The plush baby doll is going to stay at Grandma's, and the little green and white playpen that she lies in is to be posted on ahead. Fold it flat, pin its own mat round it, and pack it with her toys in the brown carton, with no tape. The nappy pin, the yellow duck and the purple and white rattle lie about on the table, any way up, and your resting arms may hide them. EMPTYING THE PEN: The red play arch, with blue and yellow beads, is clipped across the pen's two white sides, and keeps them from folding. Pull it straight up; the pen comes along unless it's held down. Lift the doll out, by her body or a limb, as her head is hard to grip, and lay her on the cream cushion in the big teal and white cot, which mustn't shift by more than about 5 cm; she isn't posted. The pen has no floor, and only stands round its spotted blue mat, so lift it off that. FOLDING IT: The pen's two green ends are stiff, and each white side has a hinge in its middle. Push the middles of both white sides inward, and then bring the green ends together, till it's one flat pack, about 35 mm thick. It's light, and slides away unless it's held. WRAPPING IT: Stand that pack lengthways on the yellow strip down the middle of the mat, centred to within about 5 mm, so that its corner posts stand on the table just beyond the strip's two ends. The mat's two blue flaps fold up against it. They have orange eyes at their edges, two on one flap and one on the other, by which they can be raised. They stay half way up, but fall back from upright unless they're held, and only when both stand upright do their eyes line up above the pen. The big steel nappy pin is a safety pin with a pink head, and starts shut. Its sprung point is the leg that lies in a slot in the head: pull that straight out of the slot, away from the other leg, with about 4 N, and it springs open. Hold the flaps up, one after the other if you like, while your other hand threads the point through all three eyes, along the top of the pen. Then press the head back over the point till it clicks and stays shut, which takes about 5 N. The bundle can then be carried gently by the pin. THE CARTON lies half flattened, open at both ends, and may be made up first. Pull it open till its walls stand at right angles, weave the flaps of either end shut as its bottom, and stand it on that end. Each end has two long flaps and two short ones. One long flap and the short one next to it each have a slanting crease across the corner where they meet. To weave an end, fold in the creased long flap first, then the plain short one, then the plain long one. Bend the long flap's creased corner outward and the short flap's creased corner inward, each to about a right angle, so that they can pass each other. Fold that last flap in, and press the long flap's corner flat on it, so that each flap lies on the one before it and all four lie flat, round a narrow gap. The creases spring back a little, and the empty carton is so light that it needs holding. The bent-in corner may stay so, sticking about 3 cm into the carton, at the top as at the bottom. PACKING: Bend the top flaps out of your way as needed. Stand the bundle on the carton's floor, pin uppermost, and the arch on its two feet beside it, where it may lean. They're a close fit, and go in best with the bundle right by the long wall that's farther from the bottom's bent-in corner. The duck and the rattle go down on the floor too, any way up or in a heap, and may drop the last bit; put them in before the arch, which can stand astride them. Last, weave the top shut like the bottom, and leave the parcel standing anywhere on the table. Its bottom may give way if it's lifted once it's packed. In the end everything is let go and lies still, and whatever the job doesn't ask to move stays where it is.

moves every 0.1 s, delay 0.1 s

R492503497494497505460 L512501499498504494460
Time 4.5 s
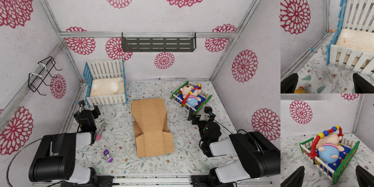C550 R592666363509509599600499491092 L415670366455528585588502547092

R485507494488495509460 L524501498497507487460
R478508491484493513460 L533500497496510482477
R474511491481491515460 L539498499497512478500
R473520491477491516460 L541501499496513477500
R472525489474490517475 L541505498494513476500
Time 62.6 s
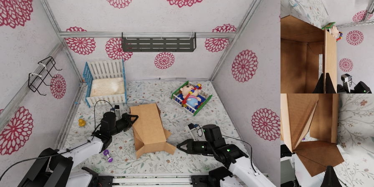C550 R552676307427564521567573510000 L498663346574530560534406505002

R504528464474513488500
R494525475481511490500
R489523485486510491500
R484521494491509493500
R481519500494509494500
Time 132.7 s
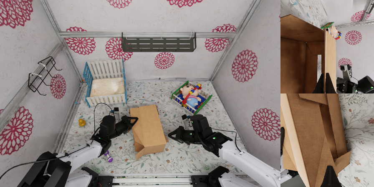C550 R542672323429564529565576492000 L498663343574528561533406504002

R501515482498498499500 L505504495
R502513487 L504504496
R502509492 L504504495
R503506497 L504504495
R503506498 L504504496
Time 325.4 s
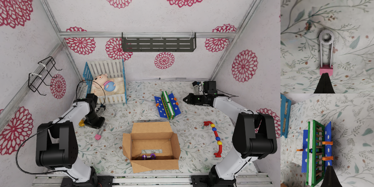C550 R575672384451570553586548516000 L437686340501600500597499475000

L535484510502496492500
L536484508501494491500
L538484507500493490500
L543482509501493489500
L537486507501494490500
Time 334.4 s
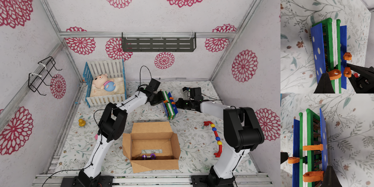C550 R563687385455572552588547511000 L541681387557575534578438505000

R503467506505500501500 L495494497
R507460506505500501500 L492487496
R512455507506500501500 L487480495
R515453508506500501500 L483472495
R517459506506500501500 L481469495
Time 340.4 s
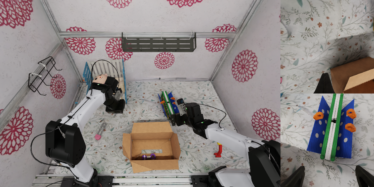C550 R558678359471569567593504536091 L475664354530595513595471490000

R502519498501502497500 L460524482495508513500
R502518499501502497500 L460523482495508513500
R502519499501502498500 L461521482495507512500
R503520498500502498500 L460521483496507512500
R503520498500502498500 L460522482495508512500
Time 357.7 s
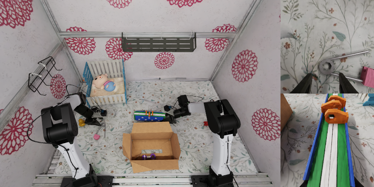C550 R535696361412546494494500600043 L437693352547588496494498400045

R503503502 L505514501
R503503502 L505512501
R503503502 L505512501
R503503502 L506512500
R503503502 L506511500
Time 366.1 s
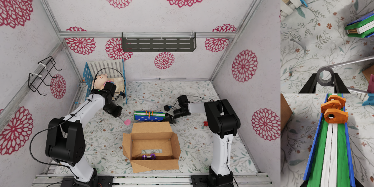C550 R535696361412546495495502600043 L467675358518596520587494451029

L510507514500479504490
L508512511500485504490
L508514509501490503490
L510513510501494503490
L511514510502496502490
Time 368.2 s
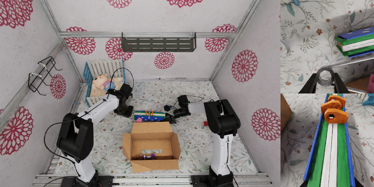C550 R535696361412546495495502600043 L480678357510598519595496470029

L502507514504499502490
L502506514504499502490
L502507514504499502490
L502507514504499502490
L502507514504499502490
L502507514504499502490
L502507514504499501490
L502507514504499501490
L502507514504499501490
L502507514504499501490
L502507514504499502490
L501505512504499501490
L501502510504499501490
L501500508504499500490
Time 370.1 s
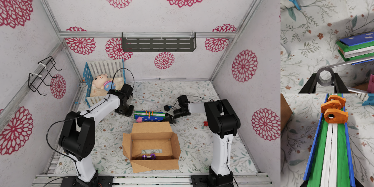C550 R535696361412546495495502600043 L481680360509597521596497471029

L500500505
L500500505
L500500504
L501500505
L501500504
L501500504
L501501504
L501501504
L501501504
L501501504
L501501504
L501501503
L501500502
hold
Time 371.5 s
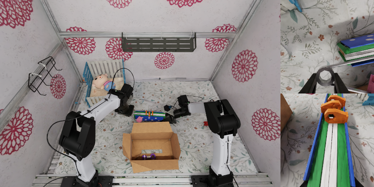C550 R535696361412546495495502600043 L481680361509597522596498471029

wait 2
L503500501
L506501501500500499490
L508502500
L509502500500499499490
L508501499
L507500500
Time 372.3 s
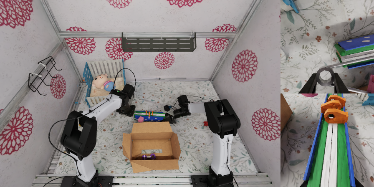C550 R535696361412546495495502600043 L483680361509597523596498471029

L505500500
L505500501
L503501500
hold
hold
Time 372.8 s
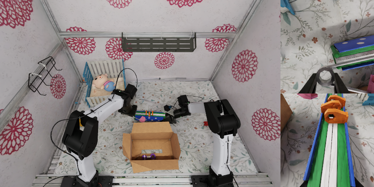C550 R535696361412546495495502600043 L485680361509597523596497472029

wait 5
L500501500
L501501500
L504501500
L506501500
L508500500
L509499500
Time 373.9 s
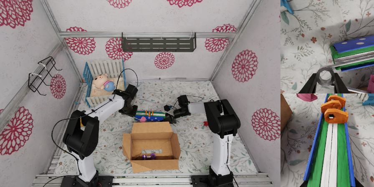C550 R535696361412546495495502600043 L486681361509597523596498472029

L510499500
L511499498
L510500498
L510500497
L510500497499501497490
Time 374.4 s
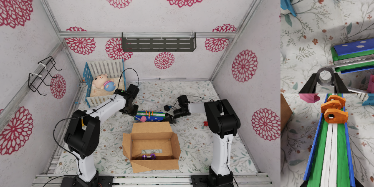C550 R535696361412546495495502600043 L486680362506597525597501474029

L510500496498502497490
L510500496498502497490
L510501496498502497490
L510500496499502497490
L510501496499502497490
L510501496499502497490
L510501496499502497490
L510501496499502497490
L510501496499502497490
L510501496499503497490
L507500497499503497490
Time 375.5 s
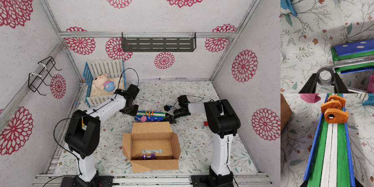C550 R535696361412546495495502600043 L486680362505597525597501475029

L504501497499503497490
L502501497499503497490
L500501497499503497490
L498501497499502497490
L497501497499502496490
L495500496498501495490
L494499495498501495490
L494498494499501496490
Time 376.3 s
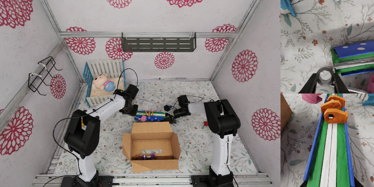C550 R535696361412546495495502600043 L486681362508597525597498476029

L494497495
L494496496
L494496497
L494496497
L494496497
L494496497
L494496497
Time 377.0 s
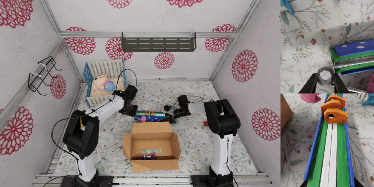C550 R535696361412546495495502600043 L486682362511597524597495476029

L494496498
L496496500
L496497501
L496497501
L495497501
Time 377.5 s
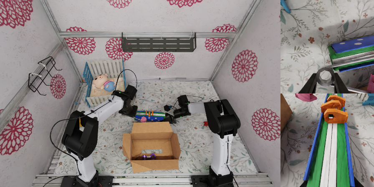C550 R535696361412546495495502600043 L487682360513597523596494473029

L494497502
L494497502
L494497502
L494497502
L494497502
L494497502
L495498501
L497499500
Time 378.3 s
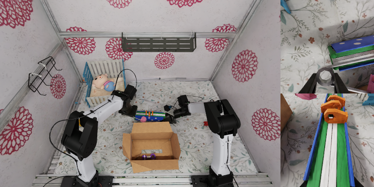C550 R535696361412546495495502600043 L487681361513596523596493473029

L498500500
L498501500
L498501500
L498501500
L499501501
L500501502
L502501501
L505501501
L507501501
L509501501
L510501501
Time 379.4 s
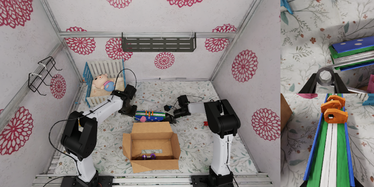C550 R535696361412546495495502600043 L486681361513596524596494474029

L512501501
L510502501
L509502502
L508503502
L509503502
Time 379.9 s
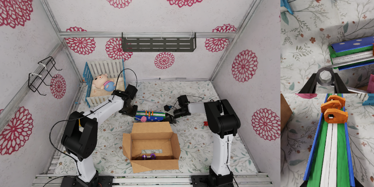C550 R535696361412546495495502600043 L487680361511596524597495474029

L509503502
L509503502
L509503502
L509503502
L508503503
L505503502
L502502502
L500501502
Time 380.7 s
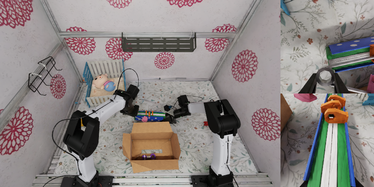C550 R535697361412546495495502600043 L489680361511596524596495474029

L500501502
L500501502
L500501502
L500501502
L500501502
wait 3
L501500500
L503499500
L505499500
L507499500
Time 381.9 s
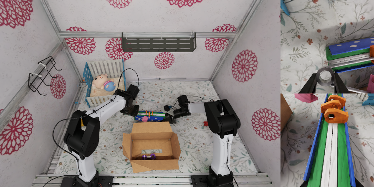C550 R535697361412546495495502600043 L489681361511596524597495475029

L509498499
L510498499
L510499499
L509499499
L509499499
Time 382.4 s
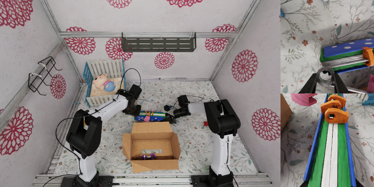C550 R535697361412546495495502600043 L492681361512596524596494474029

L509499498
L506499499
L503499499
hold
hold
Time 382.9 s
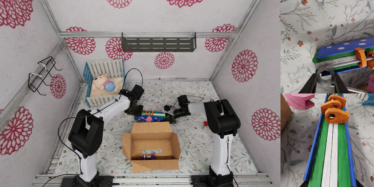C550 R535697361412546495495502600043 L495681361512596523596494474029

hold
L501499500
L502499500
L505499500
L508500500
L509499500
L509499500
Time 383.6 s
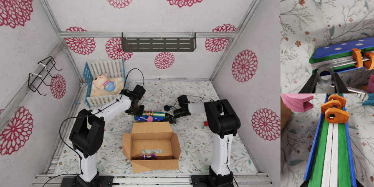C550 R535697361412546495495502600043 L497681361512596523596494474029

L509499499
L510499499
L508499499
L509500499
L508500500
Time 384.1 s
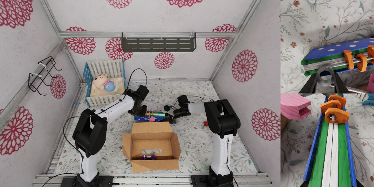C550 R535697361412546495495502600043 L500680360512596524596495474029

L506500500
L507499500
L507499499
L506499500
L504500500
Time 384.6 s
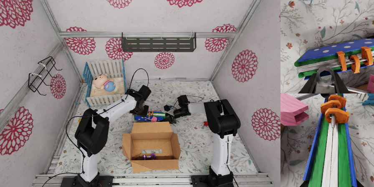C550 R535697361412546495495502600043 L503681360512596523596494474029

hold
hold
hold
R501501500500500499485
R501501500500500499485
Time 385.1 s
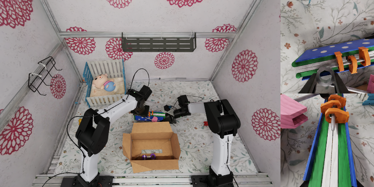C550 R535697361412546495495502600043 L504680360512596523597494474029

R501501500500500499486 L500500500499496501490
L500500500499492501490
L500499500498489501490
L500499500498487501490
L500499500498485501490
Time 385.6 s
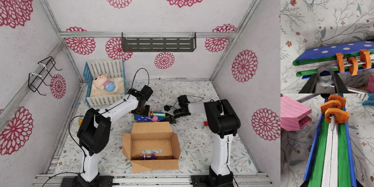C550 R535697361412546495495502600043 L504680360509597523598496481029

L500499501498484501490
L500499501498484500490
L500499502498484500490
L500499503499484500490
L500498503499483500490
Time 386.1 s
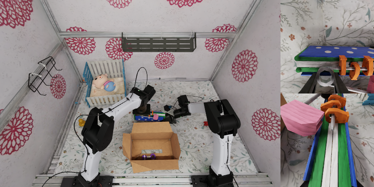C550 R535697361412546495495502600043 L504681360502598521600499497029

L500498504500483500490
L500498505500483500490
L501497506501483499490
L501497507501482499490
L501497508502482499490
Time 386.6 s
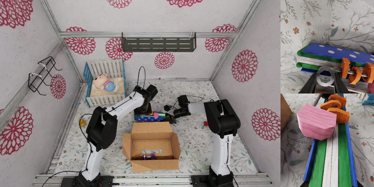C550 R535697361412546495495502600043 L504681360496598518599502514029

L500497510502481500490
L501497512503480500490
L502497511503481500490
L502497512504480499490
L502498514504477498490
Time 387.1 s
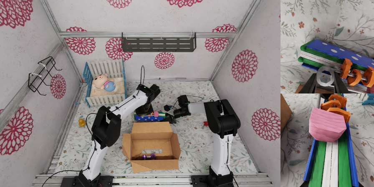C550 R535697361412546495495502600043 L504680359489598514596507527029

L502498515505477498490
L502499516505477498490
L501499517506478499490
L501500518507478499490
L501500518508480498490
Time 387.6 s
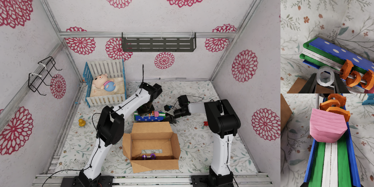C550 R536697361412546495495502600042 L505679359484598509592511537029

L500501519509483498490
L500501519509485498490
L500501519509486497490
L500501519509487497490
L500501519509488497490
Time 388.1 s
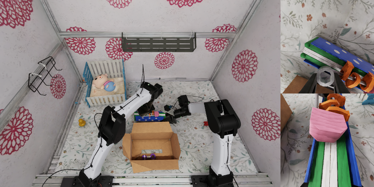C550 R536697361412546495495502600042 L505679358483598507590513543029

L501501519509488497490
L500501519509488497490
L500501520509488497490
L500501520509488497490
L500501517509491496490
L500501514510493496490
L500502513510494495490
L500501510509496495490
L500500507508498495490
L500500506507499495490
